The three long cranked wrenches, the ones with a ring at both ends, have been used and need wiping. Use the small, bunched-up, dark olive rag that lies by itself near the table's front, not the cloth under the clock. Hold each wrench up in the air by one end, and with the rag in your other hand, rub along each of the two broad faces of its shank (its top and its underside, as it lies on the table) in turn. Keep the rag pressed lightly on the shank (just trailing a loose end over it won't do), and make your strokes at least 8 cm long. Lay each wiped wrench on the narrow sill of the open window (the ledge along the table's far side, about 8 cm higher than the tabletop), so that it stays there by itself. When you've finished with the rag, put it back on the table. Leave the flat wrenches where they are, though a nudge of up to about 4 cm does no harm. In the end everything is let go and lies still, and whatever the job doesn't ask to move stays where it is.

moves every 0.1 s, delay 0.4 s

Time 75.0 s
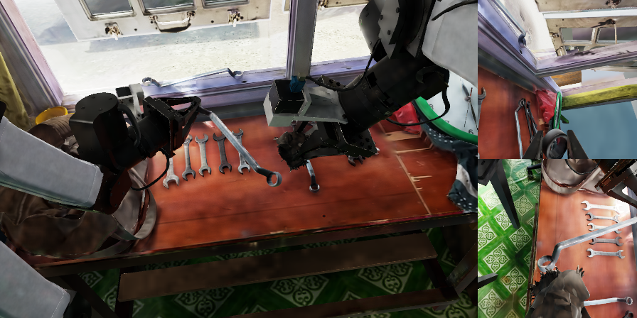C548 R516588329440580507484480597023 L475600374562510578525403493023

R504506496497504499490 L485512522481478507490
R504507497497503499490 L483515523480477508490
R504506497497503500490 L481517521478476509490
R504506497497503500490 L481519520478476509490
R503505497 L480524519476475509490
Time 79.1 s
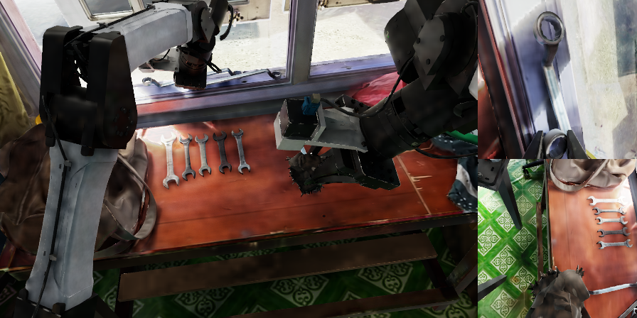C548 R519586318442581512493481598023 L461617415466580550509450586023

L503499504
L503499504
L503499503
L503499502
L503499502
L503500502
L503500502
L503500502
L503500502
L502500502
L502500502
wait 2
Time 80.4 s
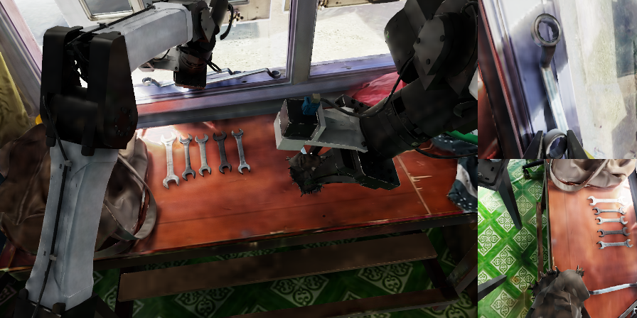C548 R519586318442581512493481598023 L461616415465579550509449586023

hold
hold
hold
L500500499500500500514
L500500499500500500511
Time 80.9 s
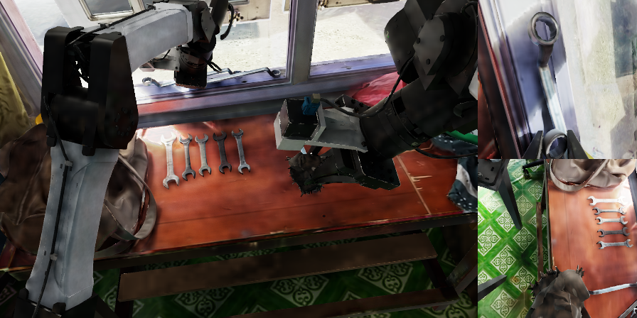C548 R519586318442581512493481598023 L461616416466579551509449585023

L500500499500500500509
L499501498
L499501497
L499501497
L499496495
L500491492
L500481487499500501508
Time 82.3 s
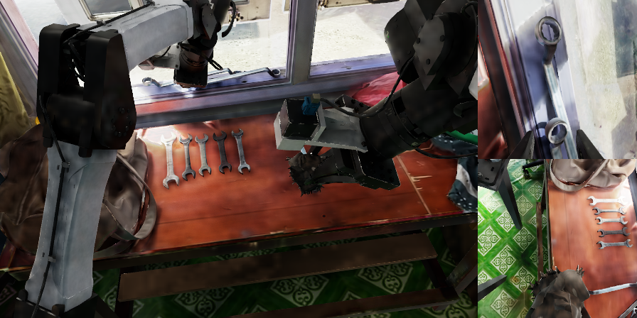C548 R519586318442581512493481598023 L462613411465579550510450586040

L545502490500527500500
L547499491501529499500
L548496490501529499500
L549493491501530499500
L550494490501530498500
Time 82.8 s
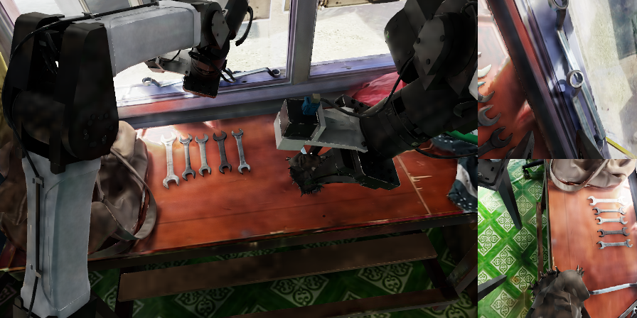C548 R519586318442581512493481598023 L472611401473579555527452583040

L549496489501530499500
L548497487501530499500
L549496488501530499500
L550497487501531498500
L550499487500531499500
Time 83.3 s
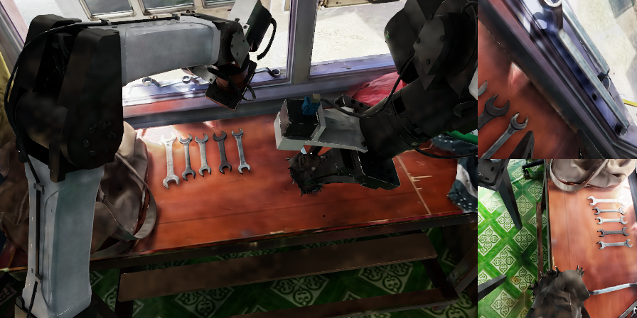C548 R519586318442581512493481598023 L489615397491581559553454571040

L548505488500530499500
L545509489499529500500
L534509494500522499500
L529514497500519499500
L525514499500517499500
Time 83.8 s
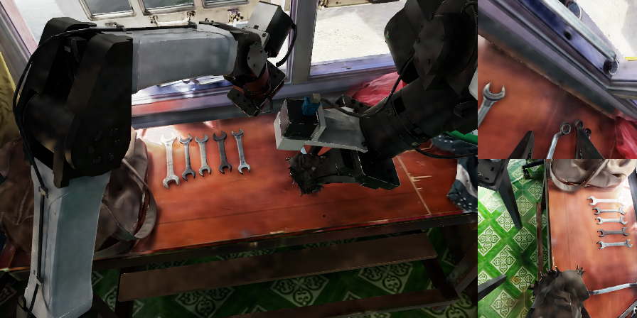C548 R519586318442581512493481598023 L505616393511581558574455550040

L523515500500516499500
L520516501500514499496
L518512502500511498500
L516508503501509497500
L514506503501508497500
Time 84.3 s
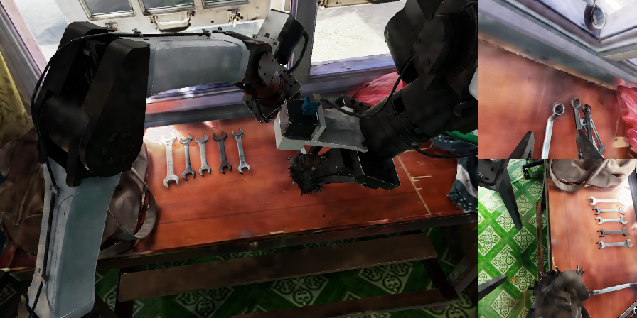C548 R519586318442581512493481598023 L514621392522582553584456533040

L512506503501508497500
L511508503501508498500
L511510503501507498500
L510509502501506498500
L509505502500505498500
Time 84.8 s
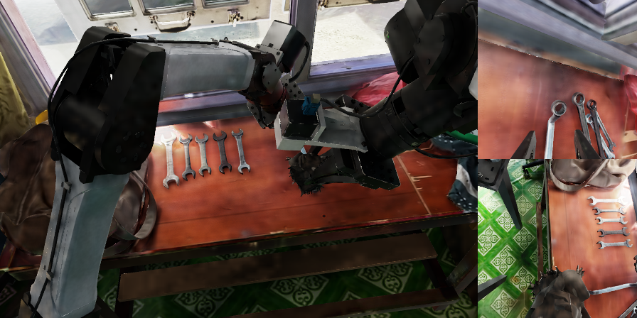C548 R519586318442581512493481598023 L517626392527583549586457526037

L508503501500504498500
L507502501500504498500
L507502501500504498500
L507501501500504498500
L506501501501503498500
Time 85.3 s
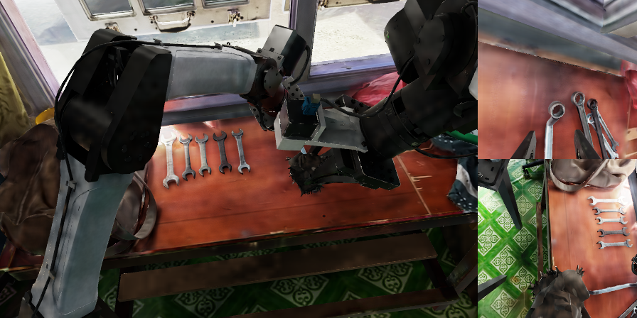C548 R519586318442581512493481598023 L518628392529582549587457522037

L504499501
L502499501
hold
hold
L499502499
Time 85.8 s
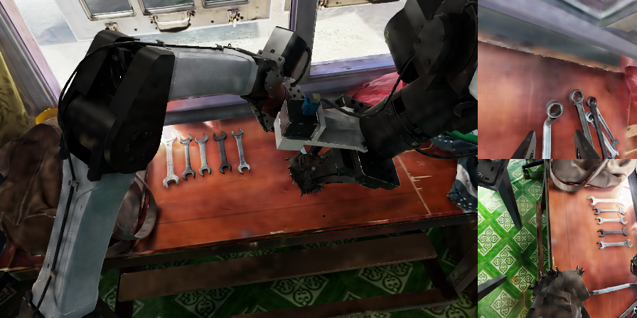C548 R519586318442581512493481598023 L520628392531582548587456520037

L498502498
L498502498
L498502498
L498501499
hold
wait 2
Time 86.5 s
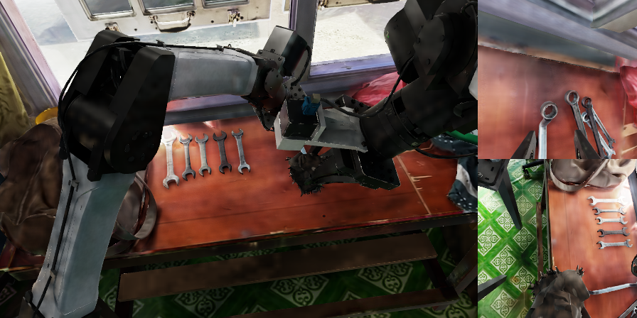C548 R519586318442581512493481598023 L521628393532581548587454518037

L501506504
L503511508500499500500
L504515511
L504512511
L505507512501498499500
L505501513502498499500
L506499514502498498500
L504502513502498499500
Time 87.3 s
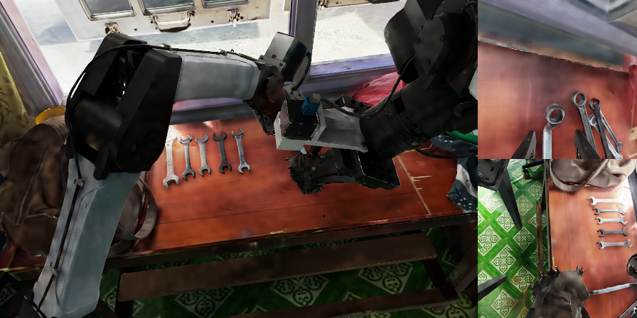C548 R519586318442581512493481598023 L521633393531583547588456519037

L502503511
L502503511
L503503512
L503501512502498499500
L502500510
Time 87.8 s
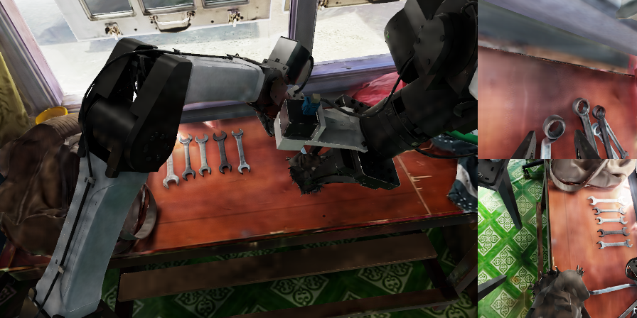C548 R519586318442581512493481598023 L522635395531583547588456519037

L500499508
L500497508
L500497508
L500498507
L499499505
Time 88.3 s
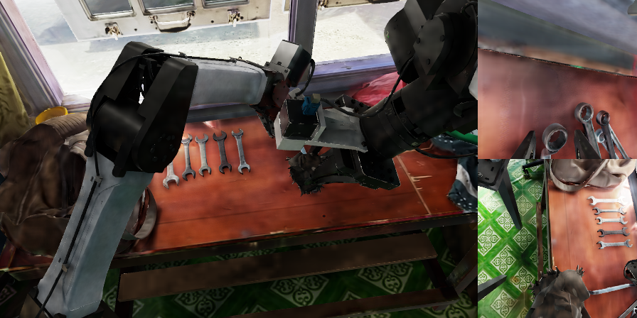C548 R519586318442581512493481598023 L523637396531583547588456519037

L498500503
hold
hold
hold
hold
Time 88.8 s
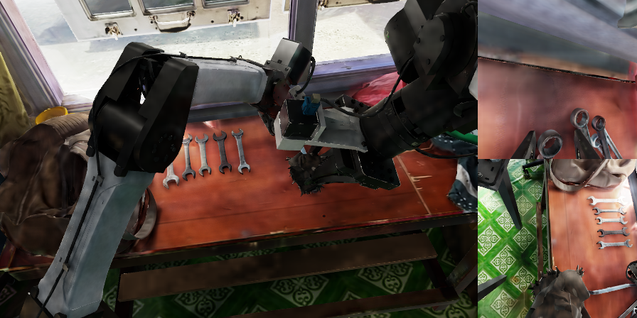C548 R519586318442581512493481598023 L523637398531582548587455520037

hold
L501500499499500500464
L501500499500500500464
L500501499499500500481
L500501499499500500481
L500501499499500500481
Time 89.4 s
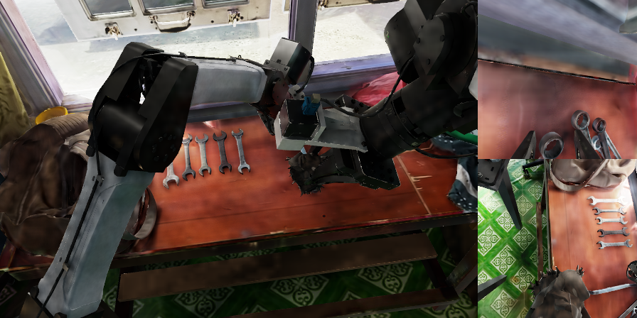C548 R519586318442581512493481598023 L523636398531582549587455520029

L498486496500500499490
L495471494
L494465494500500498490
L484456489502498493490
L477447486505496487490
L480451489506496486490
L482450493509495481490
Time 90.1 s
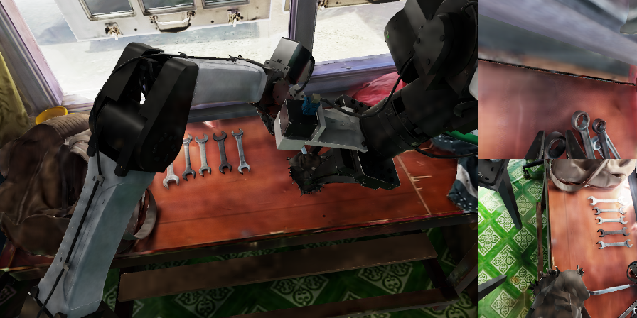C548 R519586318442581512493481598023 L523636398530582548587456521020

L483454493511495478490
L483463489509496480490
L481458491511495478490
L482452493514495475490
L484454492513496477490
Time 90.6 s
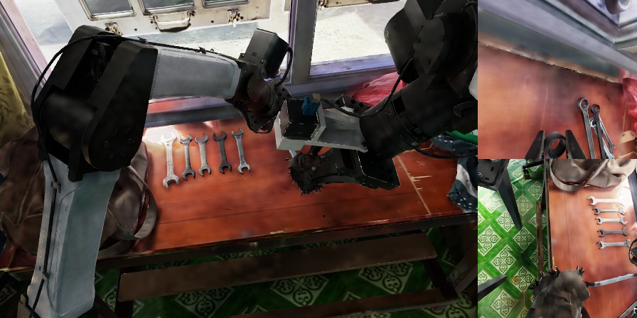C548 R519586318442581512493481598023 L512628392533579551582449526020

R489498509500497500490 L483452493513495476490
R478495519499495500490 L482450493514495475490
R477495521499495500490 L484456491513496478490
R473496522498496500490 L481455490513496477490
R471497521498497500490 L480453489514496476490
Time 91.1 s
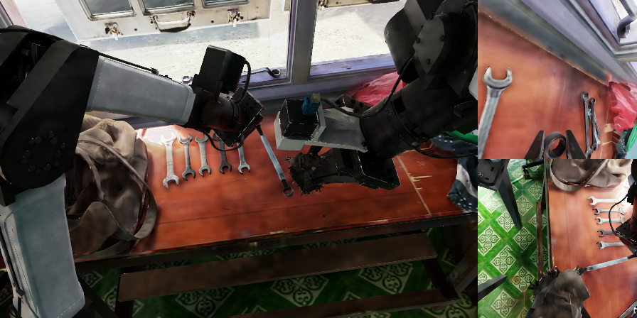C548 R519586318442581511493481598023 L500624385542569559568433531020

R473497518498498500490 L482457489513497478490
R472500518498498500490 L480455489514497478490
R473500516498498500490 L482455489514497478490
R473500516498498500490 L481457487513497479490
R481501511 L490461491512499484490
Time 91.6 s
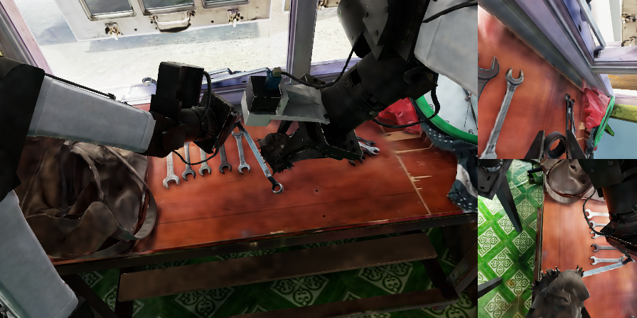C548 R508584327441580505485483597023 L489618380548555568549419531020

R485501508498500499490 L494463493512500485490
R486501506 L495467492511501487490
R484501506499499499490 L492471490510500488490
R486503505 L492470491509501489490
R489503505 L495470492510501490490
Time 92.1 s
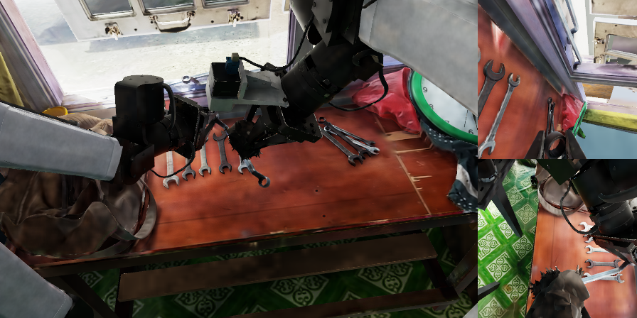C548 R499585333440580500481485597023 L481611377551540576530409528020

R490502505 L496472492509501491490
R491502505500500499490 L497475491509501491490
R490502505 L496476492508502492490
R491502505 L496475492508501492490
R493502504 L498476493508502494490
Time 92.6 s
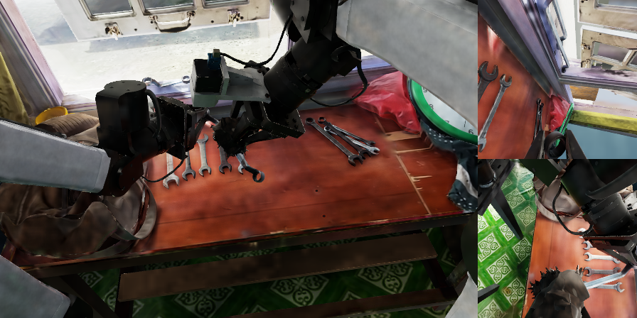C548 R494585335440580498479486597023 L477608375551533579520406526020

R496501503 L501478493508503495490
R498501502 L502480495508503496490
R498501501 L503482495507503496490
R498501501 L503483495506503497490
R498501501 L503484494506503497490
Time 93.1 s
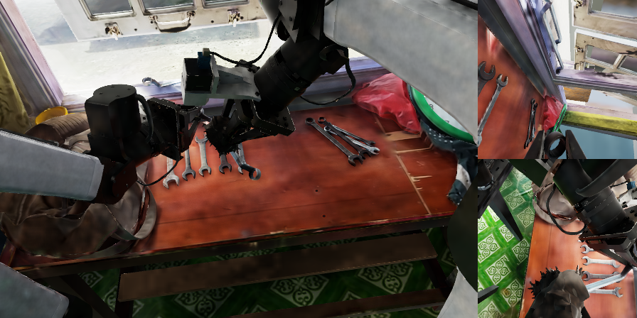C548 R491585336439579498478486597023 L475606374551528581515404524020

R498501501 L502486495505502497490
R499501502 L501489497504501498490
L501493499
L500498500
hold
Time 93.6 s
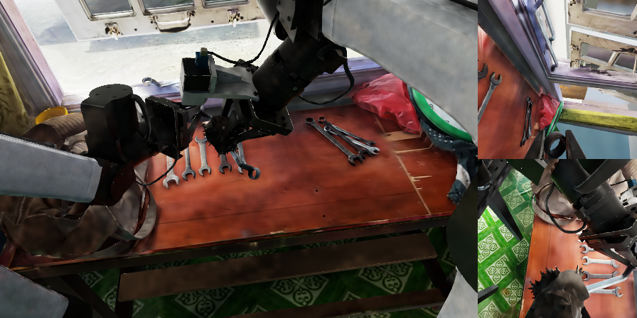C548 R490585336440580498478486597023 L475603374553525581513403521020

hold
hold
R495513496
R490527492
R486540487499499500490
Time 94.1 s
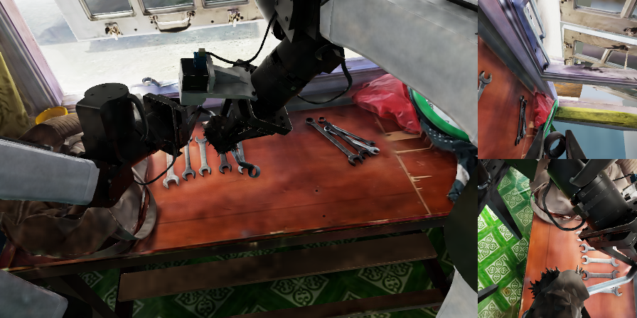C548 R490585337440580498479486597023 L475601373554521581512402518020

R496530492
R506513502504501502490
R515501507505501502490
R520501504504501502490
R516502508503501501490
R511503512
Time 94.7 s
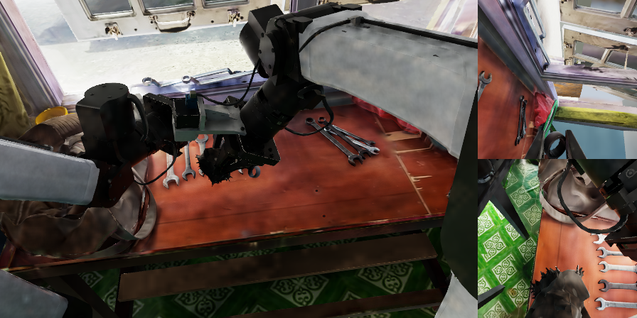C548 R487598333442581493477491597023 L475601373554521581512402518020

R501503523
R494503535
R494505534
R493507532
R493507532
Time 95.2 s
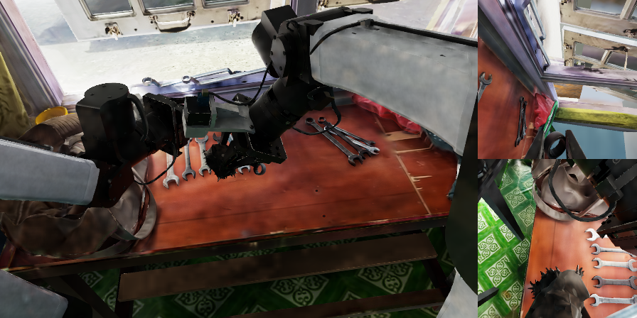C548 R489598336440580496478488597023 L475601374554521582512402518020

R494507529
R494508526
R494508524498500497490
R495507519498500497490 L501498500
R498507511497500497490
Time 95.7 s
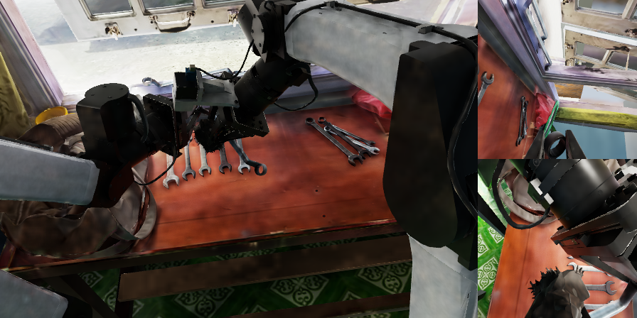C548 R483598351438579498478485596023 L475601373554522581512402518020

R510509493497501497490 L501498500
R517509484498501497490 L501498500
R524508471 L501498500
R528503462 L500494502
R527500468 L497492504503498499490
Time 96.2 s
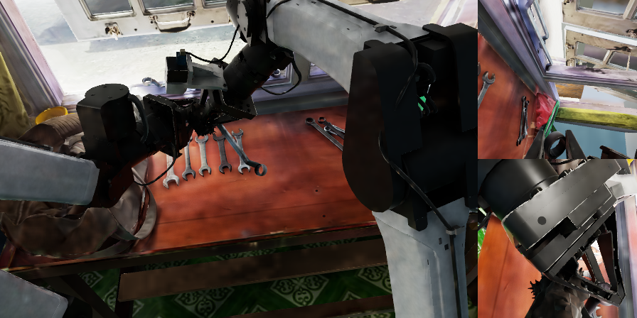C548 R479598359439579498478485596023 L475602373554523581512403519020

R529500468 L496492505503498499490
R530501468 L496494505502498500490
R528503469 L496496504
R529503470500501497490 L497496504
R528504471499501497490 L497497503
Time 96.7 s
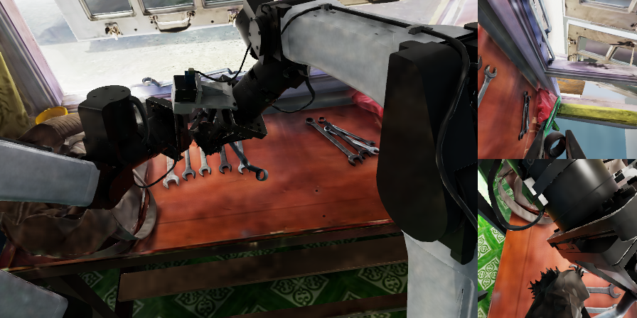C548 R483600349439579497477486596023 L477602372556523579513403519020

R524505474499501497490 L499497502
R520503481499501497490 L500497502
R511506498499501497490 L501498500
R506509511498501497490 L502500499
R498509524498501497490 L502502498
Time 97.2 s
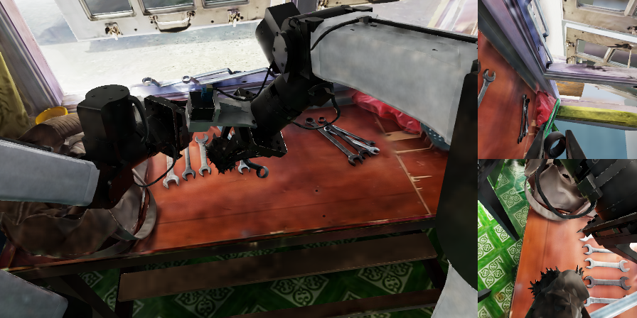C548 R490598338438578498477484596023 L475602373555522581513403519020

R492509535498501497490 L503502498
R493509531499501497490 L504502497
R492508530499501497490 L505502497
R490508530499501497490 L505502497
R492507528499501497490 L504502497
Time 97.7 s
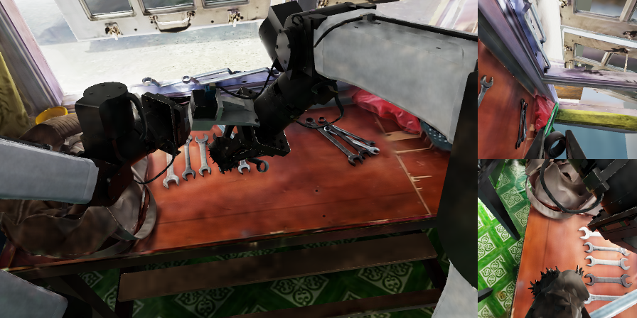C548 R490598341438579497477485596023 L474601374552522582512402518020

R493509526498502497490 L503502497
R493509525497502496490 L502502498
R495508520497502496490 L501502499
R498508512497502496490 L500502499
R512511494496502496490 L499502500
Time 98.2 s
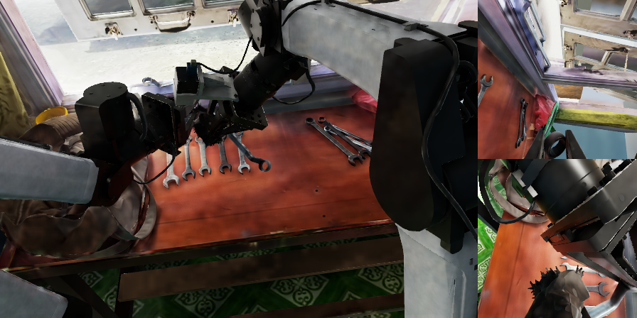C548 R483598354438578498476484596023 L475601374553521582512402518020

R521512483497502496490 L499502500
R528512471497502497490 L498501501
R533506462498501497490 L497498502
R531502470500501497490 L495496503503497500490
R533500472501502497490 L494496504503497500490
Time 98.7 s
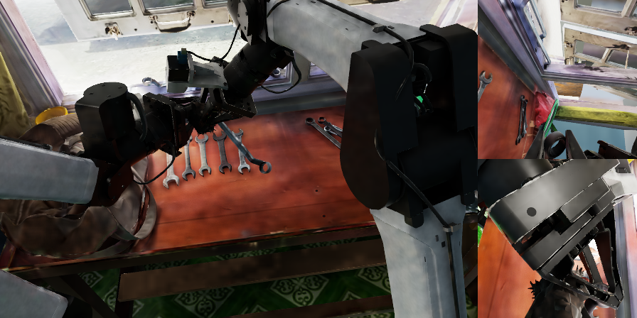C548 R479599360438578498477484596023 L475601373555522580512403519020

R534503470501502497490 L494497503502497500490
R532506472500502496490 L495500502
R531505472499502496490 L496500502
R530506473499502496490 L497501501
R526506475499501496490 L500503499
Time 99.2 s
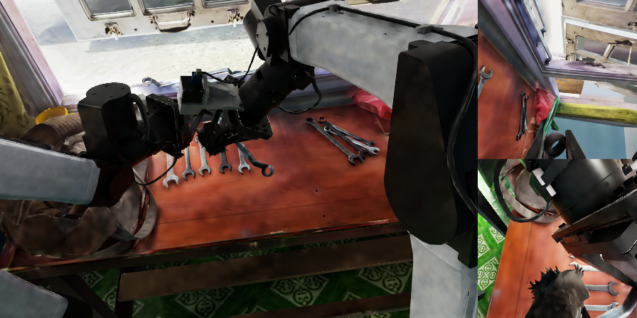C548 R486600348438578497477485596023 L477601373557522579513402518020

R520504480499501496490 L501503498
R504496491499501497490 L502503498
R490489497498501497490 L502505497
R504476510498501497490 L502505498
R519465523 L502505498
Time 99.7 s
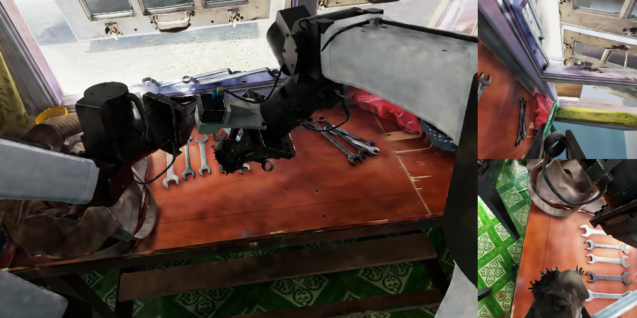C548 R493599338438578498477484596023 L475600374554521582512402517020

R534484526497501498490 L502505498
R541506520495500498490 L502505498
R534521507493498498490 L502505498
R526527506495496500490 L502505498
R521526508498495501490 L502504498
